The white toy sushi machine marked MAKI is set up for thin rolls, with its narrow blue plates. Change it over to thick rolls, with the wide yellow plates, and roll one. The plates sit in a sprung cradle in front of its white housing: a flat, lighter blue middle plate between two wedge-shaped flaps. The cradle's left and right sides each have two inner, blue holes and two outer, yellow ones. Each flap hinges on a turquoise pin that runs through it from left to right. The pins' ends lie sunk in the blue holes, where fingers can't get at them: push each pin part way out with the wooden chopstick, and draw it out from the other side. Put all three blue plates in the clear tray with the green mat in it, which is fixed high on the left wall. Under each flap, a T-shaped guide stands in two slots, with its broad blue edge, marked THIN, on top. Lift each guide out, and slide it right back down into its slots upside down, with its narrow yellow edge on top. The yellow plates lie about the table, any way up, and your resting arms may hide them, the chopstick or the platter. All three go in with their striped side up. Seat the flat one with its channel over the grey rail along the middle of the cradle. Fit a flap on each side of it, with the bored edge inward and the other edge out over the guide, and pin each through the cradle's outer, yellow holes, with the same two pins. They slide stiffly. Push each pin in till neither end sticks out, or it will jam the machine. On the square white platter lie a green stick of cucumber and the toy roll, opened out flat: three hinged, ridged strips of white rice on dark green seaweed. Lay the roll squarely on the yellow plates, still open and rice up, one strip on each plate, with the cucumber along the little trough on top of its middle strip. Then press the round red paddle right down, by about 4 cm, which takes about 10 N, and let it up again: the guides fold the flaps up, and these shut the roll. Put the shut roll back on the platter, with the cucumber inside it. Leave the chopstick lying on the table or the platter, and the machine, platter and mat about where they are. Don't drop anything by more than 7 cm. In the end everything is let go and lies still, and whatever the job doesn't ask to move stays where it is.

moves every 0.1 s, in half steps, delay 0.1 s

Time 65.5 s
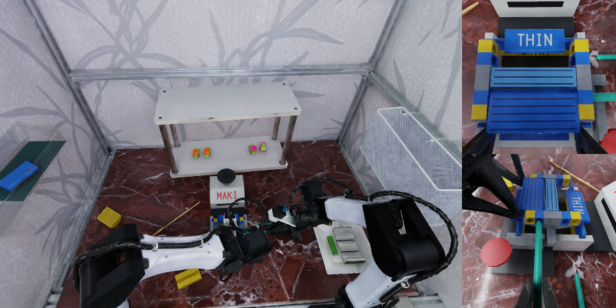C546 R529689342416554496494498600007 L499690332496582557600500507075

R516494502498502501494
R510494501
R504494499
R501492496
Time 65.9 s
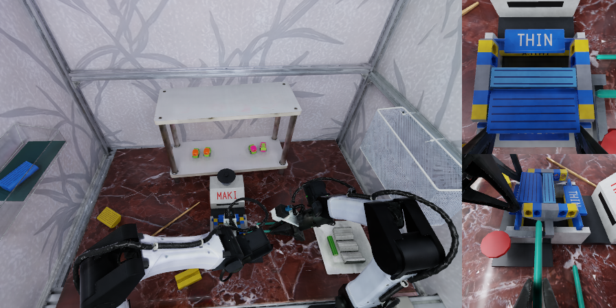C546 R531690343416554497496499600007 L499690332496582557600500507075

R501492496
R501492496
R499492498
R499494498
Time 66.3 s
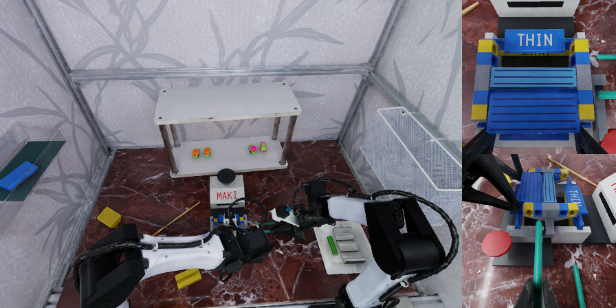C546 R531690342416554497496499600007 L499690332496582557600500507075

R499494498
R499496498
R498494500
R498496500
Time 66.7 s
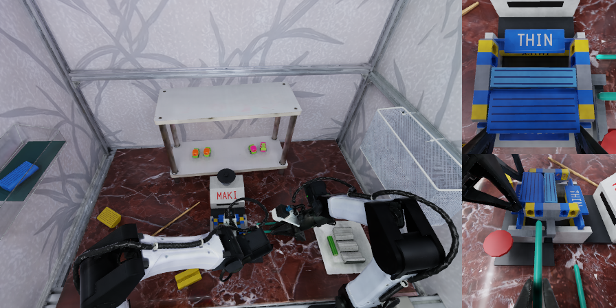C546 R531689342416554496495500600007 L499690332496582557600500507075

R498496501
R498496500
hold
hold
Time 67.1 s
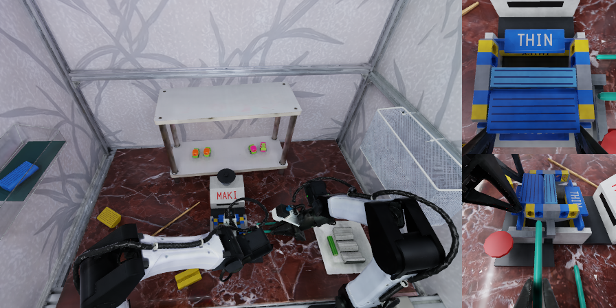C546 R531689342416554496495500600007 L499690332496582557600500507075

hold
hold
hold
R506484518498504500494 L494486492497500503490
R510470534494508499494 L486472484496500507490
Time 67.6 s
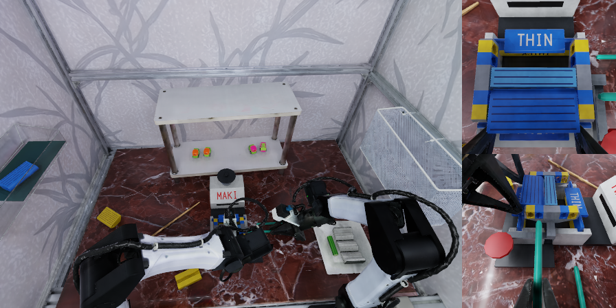C546 R531689342415553496495500600007 L499690332496582557600500507075

R519450565496516499494 L489444485497500505504
R523444578496520499494 L488420489
R529468582496522499494 L484406498503498497490
R529496582496520499494 L480400507508500492490
